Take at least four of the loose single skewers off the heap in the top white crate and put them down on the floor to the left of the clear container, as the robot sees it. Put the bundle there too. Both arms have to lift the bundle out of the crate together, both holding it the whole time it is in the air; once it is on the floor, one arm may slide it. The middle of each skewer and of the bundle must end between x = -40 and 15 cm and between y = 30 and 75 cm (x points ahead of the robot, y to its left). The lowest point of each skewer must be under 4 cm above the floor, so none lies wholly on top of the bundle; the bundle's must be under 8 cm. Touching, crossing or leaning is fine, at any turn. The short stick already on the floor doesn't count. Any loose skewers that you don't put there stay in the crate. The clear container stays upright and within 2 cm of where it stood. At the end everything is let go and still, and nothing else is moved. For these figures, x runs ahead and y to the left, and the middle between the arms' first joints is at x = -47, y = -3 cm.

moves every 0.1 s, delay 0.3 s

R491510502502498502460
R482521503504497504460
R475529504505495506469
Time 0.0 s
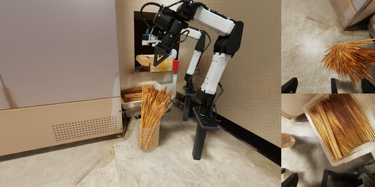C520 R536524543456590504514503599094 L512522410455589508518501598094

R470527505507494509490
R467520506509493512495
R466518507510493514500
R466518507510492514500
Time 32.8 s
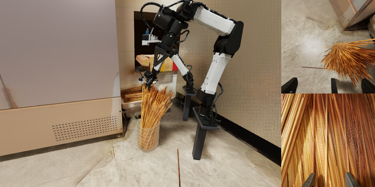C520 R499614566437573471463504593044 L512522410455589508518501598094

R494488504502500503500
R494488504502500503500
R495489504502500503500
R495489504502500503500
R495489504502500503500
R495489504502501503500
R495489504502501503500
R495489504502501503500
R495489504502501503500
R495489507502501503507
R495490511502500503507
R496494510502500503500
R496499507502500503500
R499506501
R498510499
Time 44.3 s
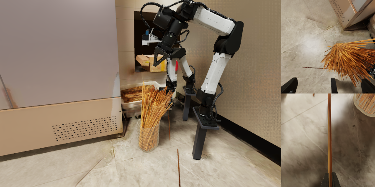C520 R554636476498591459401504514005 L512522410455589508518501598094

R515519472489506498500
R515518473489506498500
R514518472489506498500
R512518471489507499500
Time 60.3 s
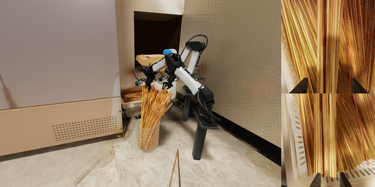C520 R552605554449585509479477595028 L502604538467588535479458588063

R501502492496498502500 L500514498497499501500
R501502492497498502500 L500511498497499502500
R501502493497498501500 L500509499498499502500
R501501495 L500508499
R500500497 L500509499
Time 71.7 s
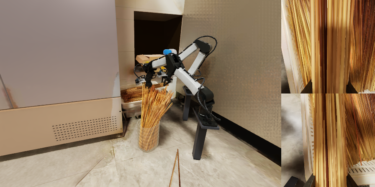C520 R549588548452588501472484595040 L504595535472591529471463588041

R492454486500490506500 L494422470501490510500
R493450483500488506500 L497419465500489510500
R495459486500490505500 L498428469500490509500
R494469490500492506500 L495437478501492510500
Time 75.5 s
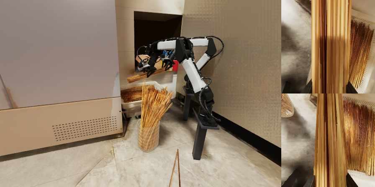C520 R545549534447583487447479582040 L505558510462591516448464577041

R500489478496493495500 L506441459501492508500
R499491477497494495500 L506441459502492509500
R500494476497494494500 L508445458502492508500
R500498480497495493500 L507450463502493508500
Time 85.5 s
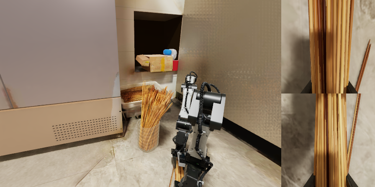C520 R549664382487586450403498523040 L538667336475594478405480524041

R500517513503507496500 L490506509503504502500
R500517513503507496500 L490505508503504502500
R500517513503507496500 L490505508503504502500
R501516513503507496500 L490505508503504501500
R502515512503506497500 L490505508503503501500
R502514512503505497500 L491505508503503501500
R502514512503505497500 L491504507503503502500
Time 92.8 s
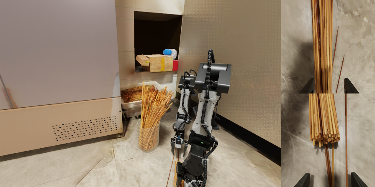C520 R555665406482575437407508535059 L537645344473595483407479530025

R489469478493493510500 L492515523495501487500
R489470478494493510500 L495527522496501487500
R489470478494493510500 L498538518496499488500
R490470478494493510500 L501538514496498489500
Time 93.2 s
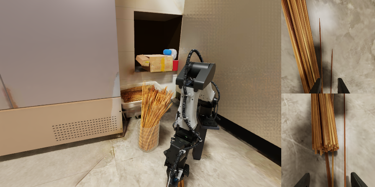C520 R554662404481573435407508535059 L527646353478596481411488543025

R490470478494493510500 L505538508496497492500
R490470478494493510500 L505535501496497495500
R490470478494493510500 L504535496496496497500
R489470478494493510500 L503531497496497498500
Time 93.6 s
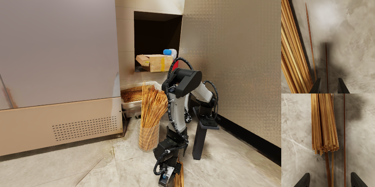C520 R554662404481573435407508535059 L525656359487597482412497546025

R490472480494494509500 L503526497495497499500
R492478484495495507500 L503522497495497499500
R495486489497495506500 L503520497496497499500
R496490492498495505500 L503518497496497499500
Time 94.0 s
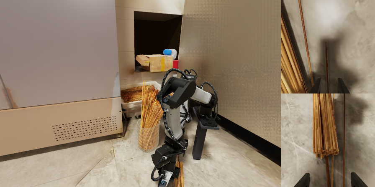C520 R552658401480571432406505533059 L526664359489598482411498546025

R496490492498496505500 L504517497496497499500
R496490492498496505500 L505514499496497499500
R496490492498496504500 L506515499497497498500
R496490492498496504500 L505516499497497498500
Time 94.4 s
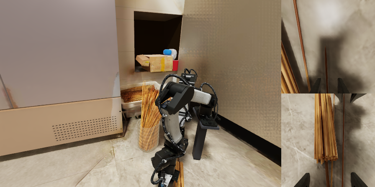C520 R552657400480570431406505532059 L525668358488597481411498546025

R496490492498496505500 L505515499497497498500
R496490492498496505500 L507513501497497498500
R496490492498496505500 L508510501497497498500
R496490492498496505500 L508510501497497498500
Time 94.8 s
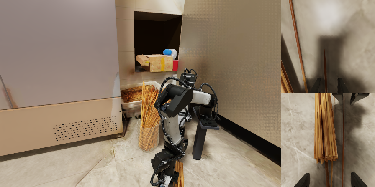C520 R552657400480570431405505532059 L525670358488597481411498546025

R496490492498496504500 L508510501497497498500
R496490492498497504500 L508510501497498498500
R496491492498498503500 L508510501497498498500
R497492493498498502500 L507510501497498498500
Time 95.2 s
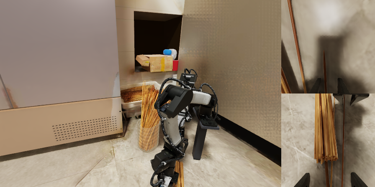C520 R552657400480570431405503531059 L525670358488597481411498546025

R497493493498499502500 L507510502497498498500
R497493494498499502500 L507510502497498498500
R497493493498499502500 L507510501497498498500
R497493493498499502500 L508510501497498498500
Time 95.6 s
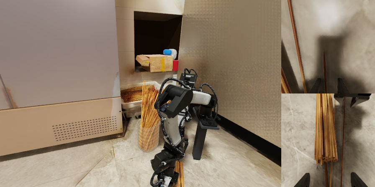C520 R552656400480569431405502530059 L525670358488597481411498546025

R497493494498499502500 L508510501497498498500
R497493494498499502500 L508510502497498498500
R497493494498499502500 L507510502497498498500
R497493494 L507510502497498498500
R497493494 L508510501497498498500
R497493494 L508510501497497498500
R498494494 L508510501497498498500
R498494494 L507510502497498498500
R498494495 L507510502497498498500
R498494495 L507510501497498498500
R497494495 L508510501497497498500
R498495495 L508510501497497498500
R498495495 L507510501497498498500
R498495495 L508510501497498498500
R498495495 L506508501497498498475
R498495495 L504506501497498498475
R498495495 L504506501497498498491
R498495495 L505506500497497498500
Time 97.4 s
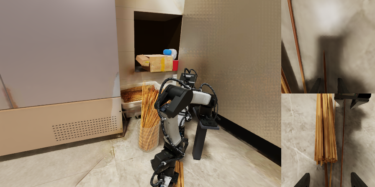C520 R552656400480569431405502530059 L525670358488597480411498545009

R498496496 L505506500497497498500
R499498498 L505506500497497498500
L503501496497498498499
L501497493497498498499
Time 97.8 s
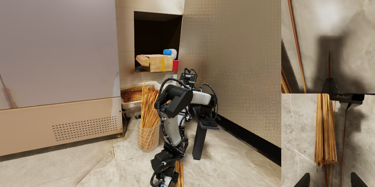C520 R551654398479568430404501529059 L525670358488597480411498545002

L495495481497498498499
L490494471497498498499
L488494472497499499499
L491495472
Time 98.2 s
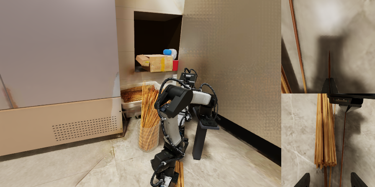C520 R551654398479568429404501529059 L525670357488597480411498545002

L495496476
L493497477
L495498480
L497499485
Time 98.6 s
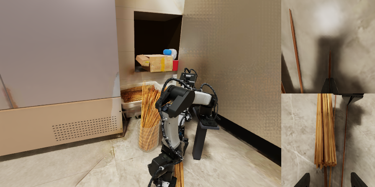C520 R551654398479568429404501529059 L520670349487597478410498543002

L500501488
L501503490
L502504491
L503506492
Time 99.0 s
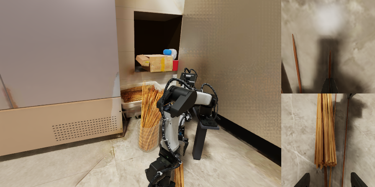C520 R551654398479568429404501529059 L517669344487596477410498544002

L503507493501500497499
L505508496501500497499
L507509500501500497499
L510510504502500496499
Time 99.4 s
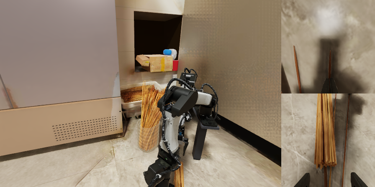C520 R551654398479568429404501529059 L515668340487596476410498544002

L510510504502500496499
L510510504502500497499
L510510503501500497499
L510510503501500497499
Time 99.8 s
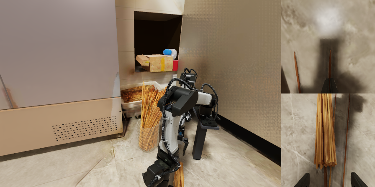C520 R551654398479568429404501529059 L514668339487596476410498543002

L510510504501501497499
L510510504501500497499
L511511504502500496499
L511511504502500496499
L511510504502500497499
L510510504501500497499
L511511504501500497499
L510511505502500497499
L511511505502500496499
L511511505502500496499
L510511505502500497499
L510511504501500497499
L510510504501500497499
L510511504502500497499
L511511505502500496499
L511511505502500496499
L510511504501500497499
L510510504501500497499
L510511504501500497499
L511514505502500497534
L511517505502500496534
L511508505502500496522
L510497504501500497500
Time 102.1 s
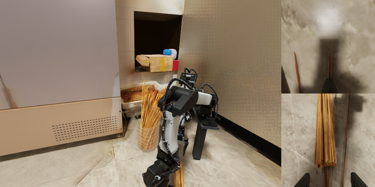C520 R551654398479568429404501529059 L514668339487596476410498544012

L509485504
L509475504
L504456500
L500443498
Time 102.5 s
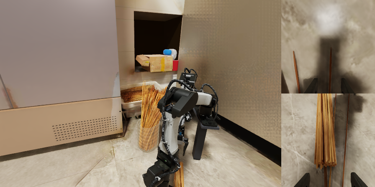C520 R551654398479568429404501529059 L516669341489597478410499544034

L501436501
L504435505
L508438510
L511440515502500496500
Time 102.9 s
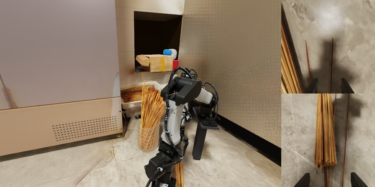C520 R551654398479568429404501529059 L516653341487596477410499544034

L511462513502500496500
L510482511502500496500
L510499511503500495500
L511504511503500495500
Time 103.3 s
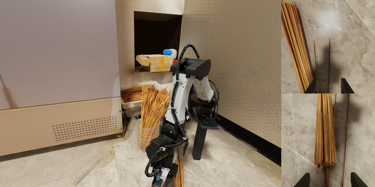C520 R551654398479568429404501529059 L516633341485596475410498544034

L508503508502500496500
L506502506501500497500
L505502506
L505502506
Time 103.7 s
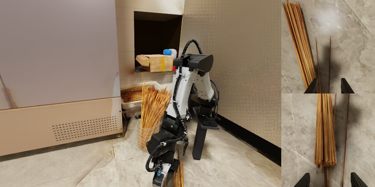C520 R551654398479568429404501529059 L517632342487596477410499544034

L505502505
L505502505
L505502506
L505502505
L505502505
L505502505
L505502505
L505502506
L504502505
L503501504
L502500502
L501500502
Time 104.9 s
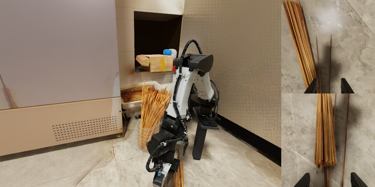C520 R551654398479568429404501529059 L518633343488597478410499544034

L501500502
L501500502
L502500501
L502500501
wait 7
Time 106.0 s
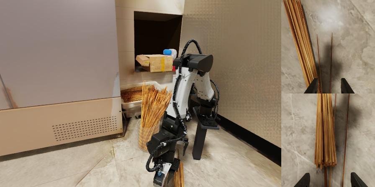C520 R551654398479568429404501529059 L519633344489597478410500544034

hold
hold
hold
hold
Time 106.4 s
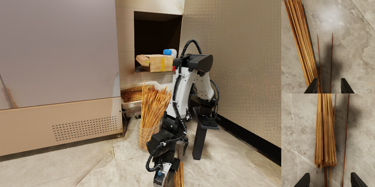C520 R551654398479568429404501529059 L519633344490597478410501544034

done
